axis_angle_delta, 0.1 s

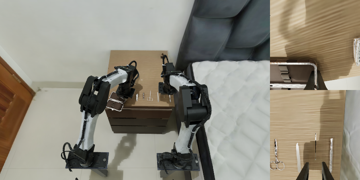R 395 -195 527, 27 -1 -96, -3 -100 0, 22. L 362 51 498, -3 3 -100, -31 -95 -2, 4. Camera -157 -20 1374, 56 1 -83, 2 -100 0

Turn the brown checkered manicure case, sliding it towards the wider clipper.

right position: 0.0 0.0 0.0; gripper: 2.3
left position: -1.6 -0.1 1.5; rotation: -0.02 -0.02 -1.00 25.5; gripper: 0.0
